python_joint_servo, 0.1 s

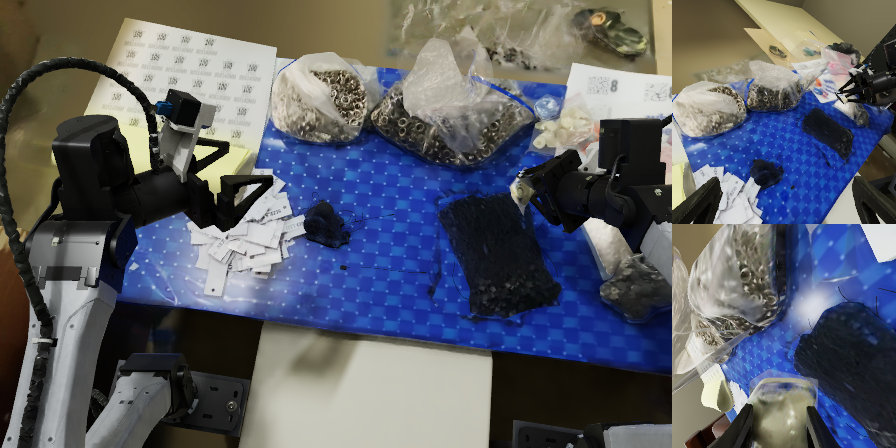R joints 12 90 64 -32 -19 60, 372 -178 146, 43 42 -80, -54 -59 -60, 36. L joints 8 54 53 -36 48 7, 277 221 287, 63 -67 -40, -57 -75 34, 93. Camera -15 56 900, 35 6 -93, 14 -99 -1
right.servo_j([0.208, 1.562, 1.121, -0.559, -0.331, 1.055])
right.gripper.move(0.036)
left.servo_j([0.139, 0.950, 0.928, -0.620, 0.842, 0.122])
left.gripper.move(0.093)

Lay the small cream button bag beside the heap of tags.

right.servo_j([0.204, 1.384, 0.975, -0.286, -0.670, 1.291])
right.gripper.move(0.000)
left.servo_j([0.078, 0.975, 0.778, -0.187, 1.113, 0.022])
